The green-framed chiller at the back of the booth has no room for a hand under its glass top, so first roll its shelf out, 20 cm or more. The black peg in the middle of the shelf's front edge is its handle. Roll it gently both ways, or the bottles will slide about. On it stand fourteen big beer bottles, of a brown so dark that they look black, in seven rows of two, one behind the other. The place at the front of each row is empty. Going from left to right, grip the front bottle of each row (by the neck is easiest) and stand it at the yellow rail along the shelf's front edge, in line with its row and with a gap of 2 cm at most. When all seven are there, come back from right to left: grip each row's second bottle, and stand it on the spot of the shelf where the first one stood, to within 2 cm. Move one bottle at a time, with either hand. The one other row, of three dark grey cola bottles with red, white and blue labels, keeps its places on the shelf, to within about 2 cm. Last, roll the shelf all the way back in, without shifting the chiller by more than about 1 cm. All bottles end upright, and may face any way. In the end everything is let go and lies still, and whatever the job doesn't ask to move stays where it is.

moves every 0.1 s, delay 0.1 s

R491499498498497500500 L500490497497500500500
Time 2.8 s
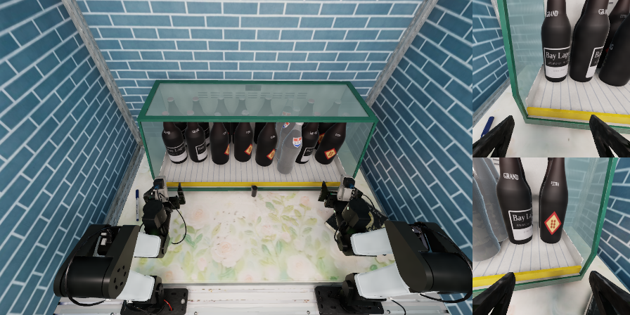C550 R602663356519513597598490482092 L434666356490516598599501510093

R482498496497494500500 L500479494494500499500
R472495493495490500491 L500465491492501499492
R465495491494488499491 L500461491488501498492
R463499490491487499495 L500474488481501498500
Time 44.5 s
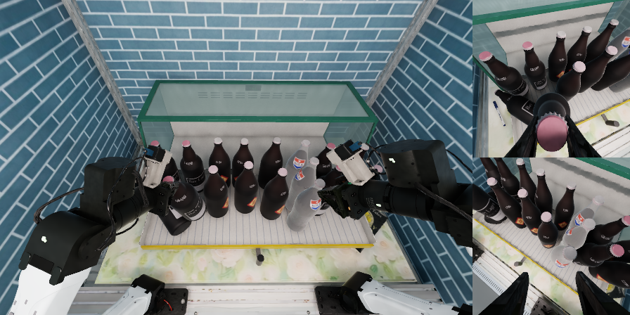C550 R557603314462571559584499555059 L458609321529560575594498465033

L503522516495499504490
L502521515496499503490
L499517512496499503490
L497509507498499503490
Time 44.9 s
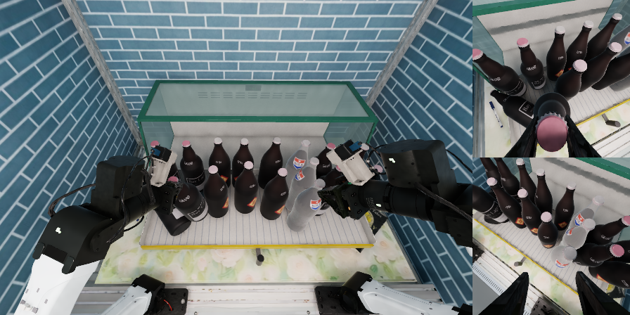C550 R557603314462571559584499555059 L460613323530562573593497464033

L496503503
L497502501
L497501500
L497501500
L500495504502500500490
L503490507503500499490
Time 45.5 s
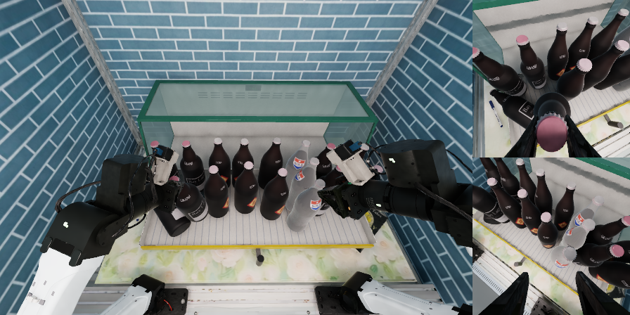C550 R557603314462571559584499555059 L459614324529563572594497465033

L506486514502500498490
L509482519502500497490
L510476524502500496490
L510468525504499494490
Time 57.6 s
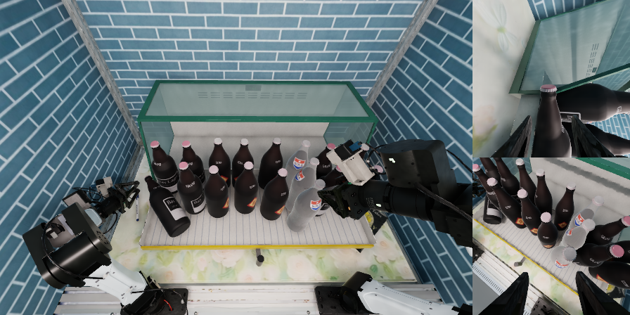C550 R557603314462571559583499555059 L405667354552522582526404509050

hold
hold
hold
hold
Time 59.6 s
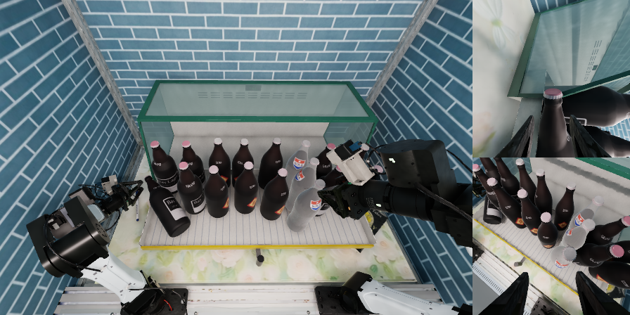C550 R557603314462571559583499555059 L407670358557521579524403508044

L506501506501503498500
L506501506
L506501505
L506502505
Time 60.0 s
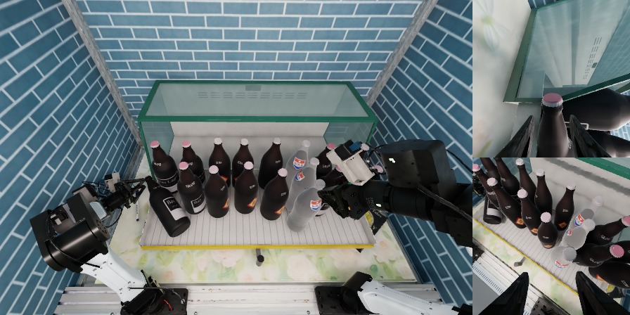C550 R557603314462571559583499555059 L409670361560519578524403505044

L506504505
L506506504
L506507504498499498500
L506509504497499498500
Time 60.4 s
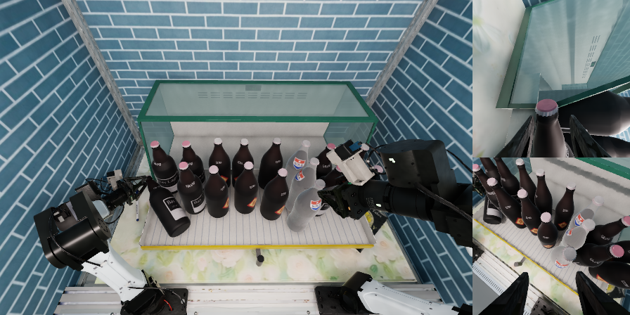C550 R557603314462571559583499555059 L410669363562517577524403502044

L505509504497498498500
L505509504496498498500
L505509504497498498500
L504509504496497498500
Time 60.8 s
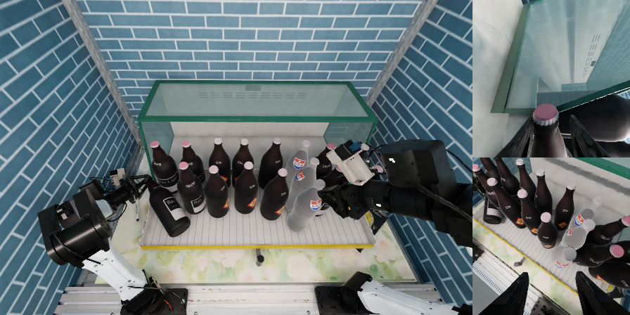C550 R557603314462571559583499555059 L412670365562517576524403502044

L503509502497497499500
L501508500497497499500
L500507499497497499500
L500507498496498498500
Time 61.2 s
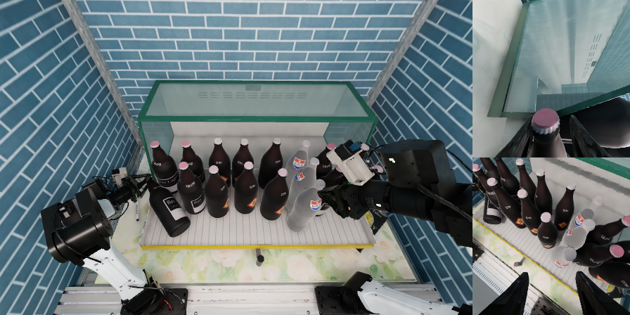C550 R557603314462571559583499555059 L413670366562517577524403502044

L500508498496498498500
L500508498496498498500
L500507498496498498500
L500506498497498499500
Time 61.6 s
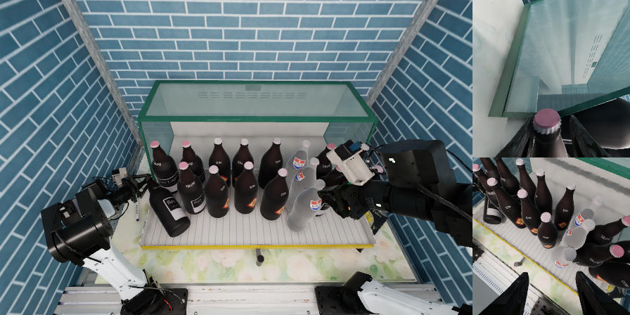C550 R557603314462571559583499555059 L413671366561518577523403504044

L500503499
hold
hold
hold
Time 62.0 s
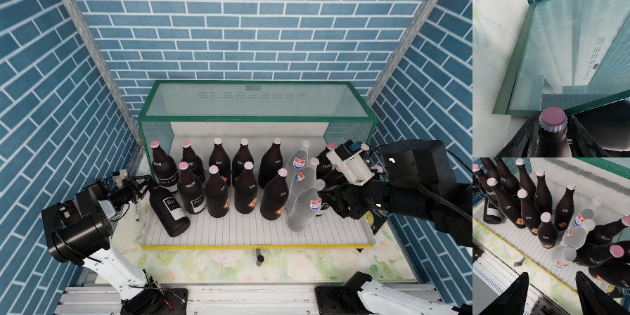C550 R557603314462571559583499555059 L413672366560519578523403506044

hold
L501499500
L502500501
L502500501
hold
L500499501501500500460
L499499501501500500460
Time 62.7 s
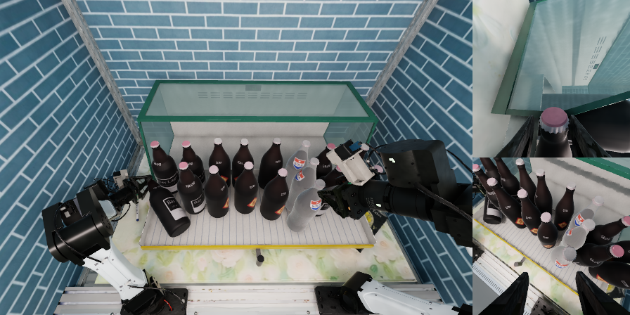C550 R557603314462571559583499555059 L414672366561519577522403506038

L499500501501500501469
L499500501501500501469
L499500501501500501469
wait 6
L498493500504501502490
L498486499507503503490
L497478499510503505490
L498470499513504507490
L497465498515503508490
L495459496517502510490
L493453494519500512490
L491448493521499514490
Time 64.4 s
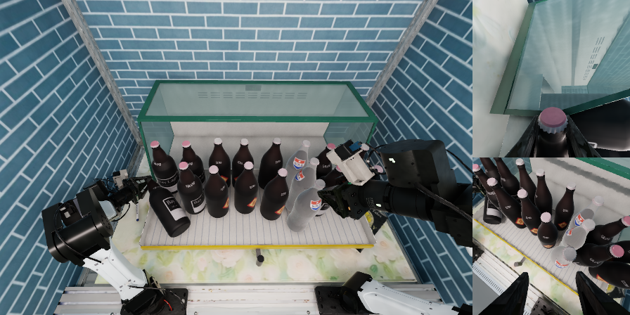C550 R557603314462571559583499555059 L413671365559518578522403505033

L491442493522498517490
L491436494524498519490
L491432495525498520490
L489429496526498521490
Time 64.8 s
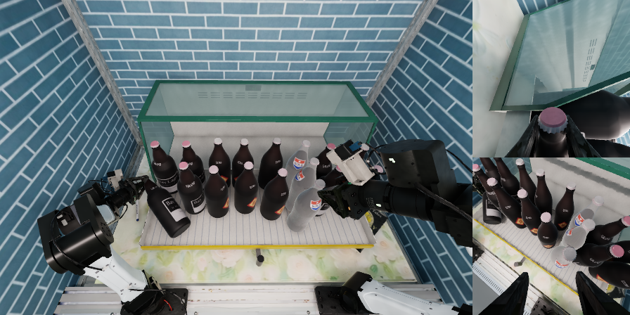C550 R557603314462571559583499555059 L412665363555516582529404499033

L488428496526497522490
L488427496526496523490
L490427495526496523490
L491427495526496524490
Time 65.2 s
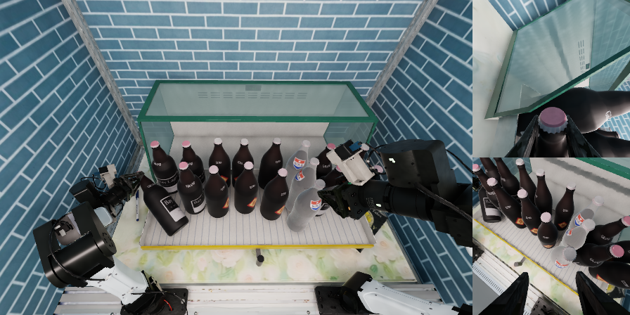C550 R557603314462571559583499555059 L410655361551511585540409488033

L492428494526495524490
L492428494526495524490
L493427493527494525490
L494425492528494527490
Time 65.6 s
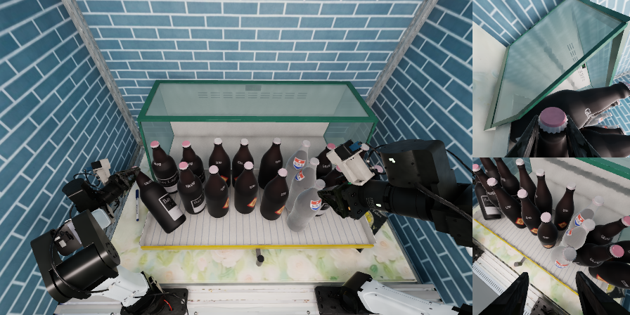C550 R557603314462571559583499555059 L410648361549508587549415480033

L495423491529494529490
L495422490531493531490
L498425488532493531490
L500428486532492532490
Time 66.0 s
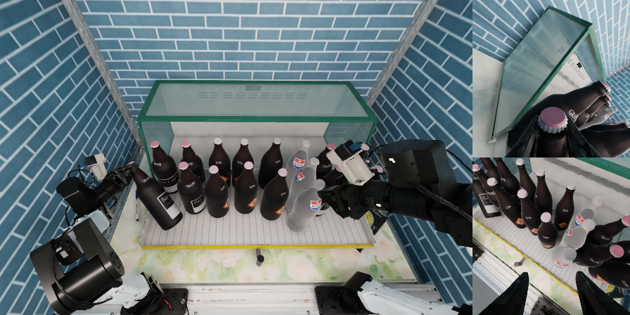C550 R557603314462571559583499555059 L410638359547502588562428469033

L505436483530493530490
L509441481529493530490
L512447479528493529490
L515453479527493528490
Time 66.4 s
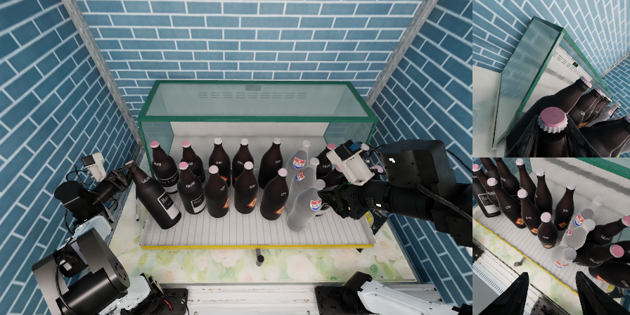C550 R557603314462571559583499555059 L413633355546498589568436463033

L517459479525494528490
L517465480523494527490
L519469480523495526490
L519474479522495525490
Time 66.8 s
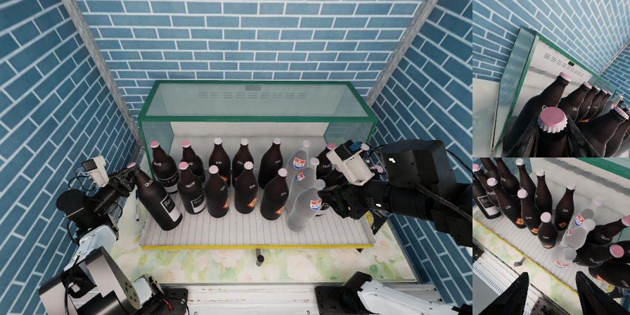C550 R557603314462571559583499555059 L420628348546492589576451457033

L520477479522495525490
L521481479520496524490
L520485480519496523490
L517489482517496522490
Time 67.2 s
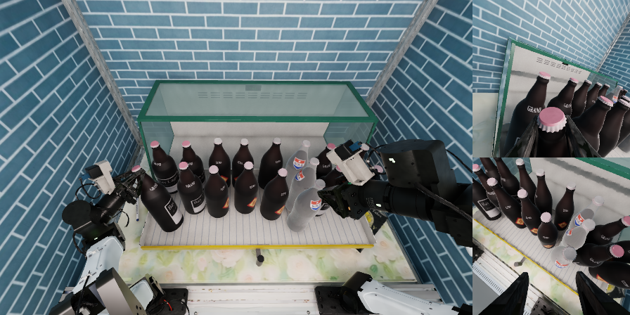C550 R557603314462571559583499555059 L427624342547487587581467451032

L515492484516495520490
L512495486514495518490
L507497491511495515490
L503499493510494513490
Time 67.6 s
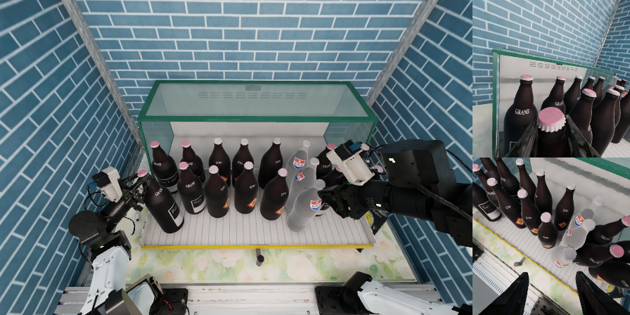C550 R557603314462571559583499555059 L432623338550484585583480448032

L502500495508494512490
L501501495508494511490
L501501495507494511490
L500502496507494510490
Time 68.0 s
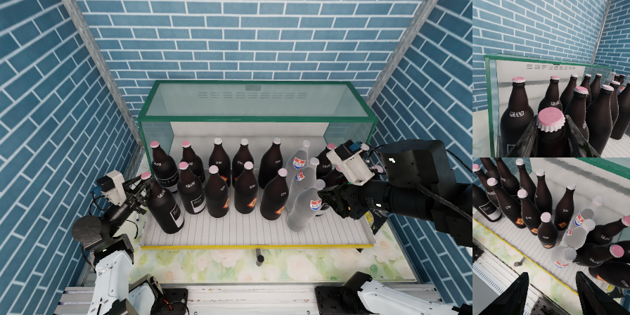C550 R557603314462571559583499555059 L436622335551482584583487446032

L498503497506494509490
L497503498506493508490
L496503499505493508490
L496503500505493507490
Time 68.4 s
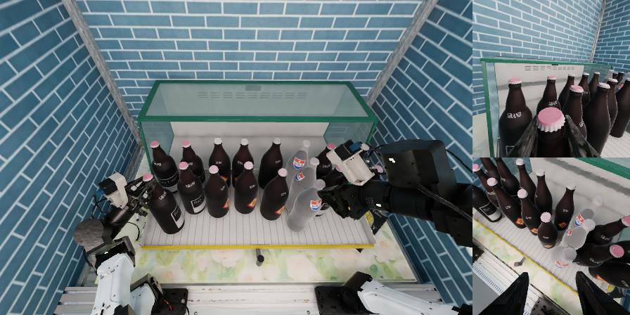C550 R557603314462571559583499555059 L437622333552481583584492446032

L494504501504493506490
L492503502503493506490
L492503502503493506490
L492503502503493505490
L492504503503493505490
L492504503503493505490
L492503503503493505490
L492502502503493506490
L493502501504493506490
L494502500504494506490
L497503497504494505490
L500502494505495505490
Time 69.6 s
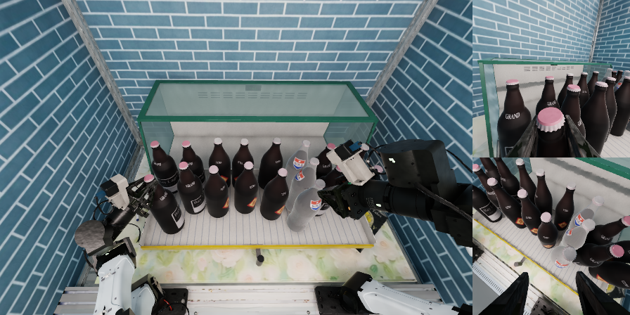C550 R557603314462571559583499555059 L438622333553481583584493445032

L503502491505496505490
L505502490504497504490
L505502490503497503490
L505502491502498502490
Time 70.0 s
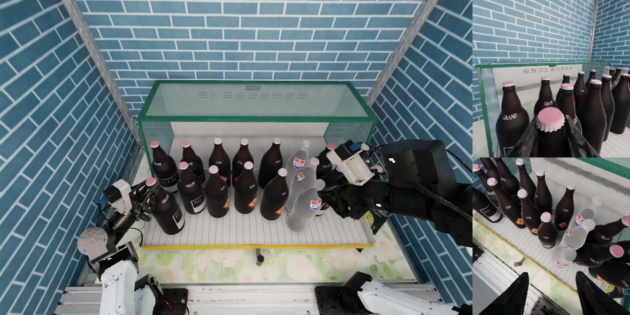C550 R557603314462571559583499555059 L441622329553478582584500445032

L503501494
L501501496
L500499498
L498500500
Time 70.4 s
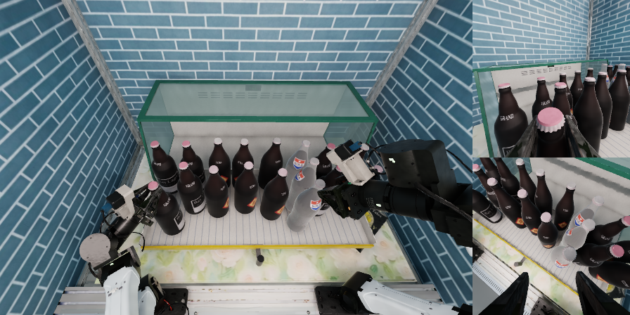C550 R557603314462571559583499555059 L443622327554478581584504446032

L497500501499498498540
L497499501499498498540
L497499501499498498537
L498499500499499498506
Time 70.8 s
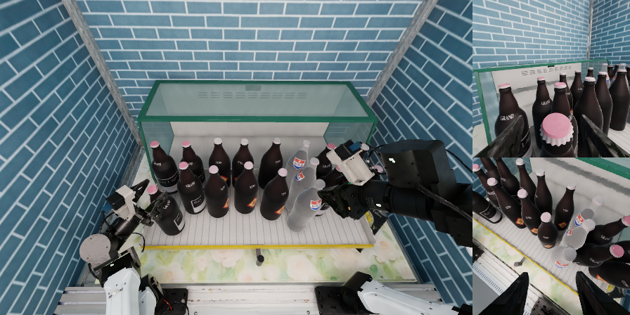C550 R557603314462571559583499555059 L442622327553478582584504446073

hold
hold
hold
hold
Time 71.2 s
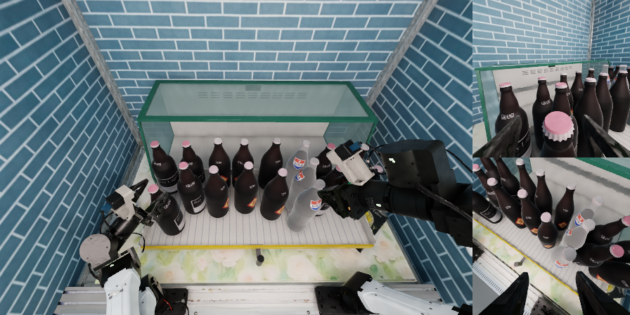C550 R557603314462571559583499555059 L442622327552478582585502447074

L500497499499499500500
L499495499497498501500
L498493499496497502500
L498491500496497503500
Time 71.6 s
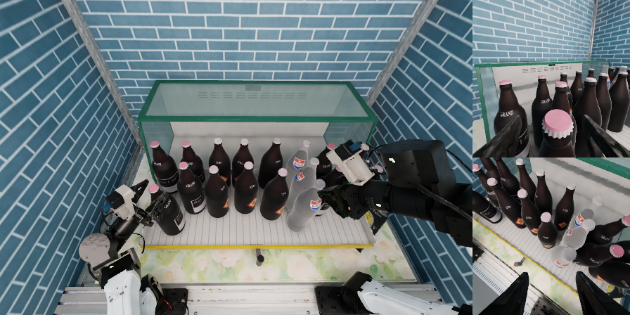C550 R557603314462571559583499555059 L443621326552479583585500447074

L496492501493495503500
L495495502489494502500
L495493500488493503500
L495496500487493503500
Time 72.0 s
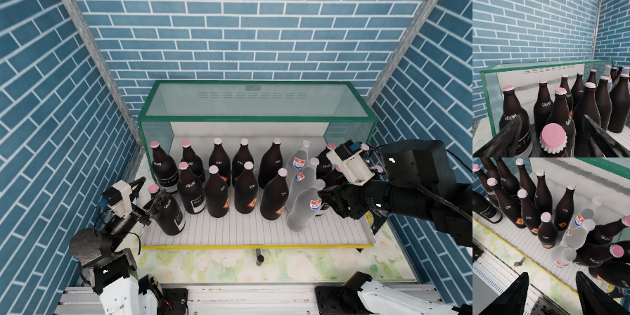C550 R557603314462571559583499555059 L442616325549484586587501450074

L495500500485493502500
L495502500485493503500
L496500498486493503500
L497500497486493504500
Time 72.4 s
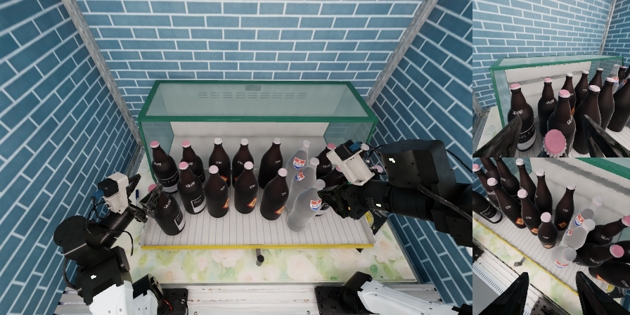C550 R557603314462571559583499555059 L441611325541497591591498459074

L498500497483492504500
L499501496479490505500
L498502495477488506494
L496507493475486507494
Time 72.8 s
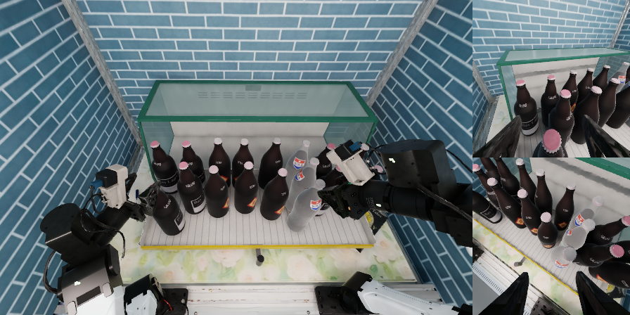C550 R557603314462571559583499555059 L442607323535509593594496465074

L493511493474485507492
L491512492473483507495
L490512493474483508494
L489512493475482508500
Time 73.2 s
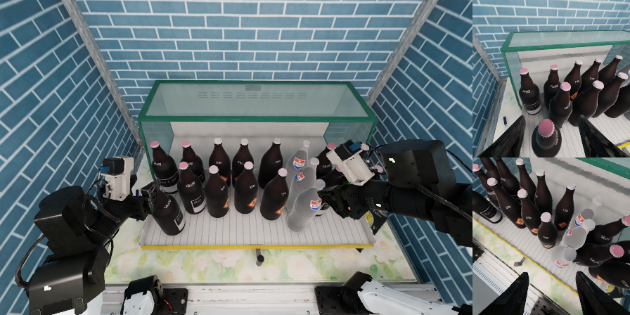C550 R557603314462571559583499555059 L444605320523535591597496477064

L486515496480484506500
L485517498485486505500
L486518499489489503500
L492510500494494502500
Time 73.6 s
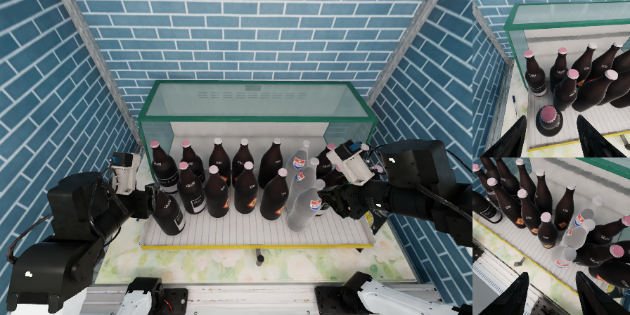C550 R557603314462571559583499555059 L441609319509553585599499490062

L497502502497497501500
L499498503
L501496504
L502495504
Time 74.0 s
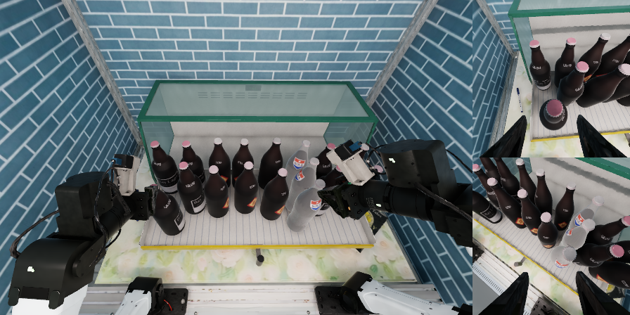C550 R557603314462571559583499555059 L440611319506556583600500493062

L503495504
L503496503
L502497503
L501497502
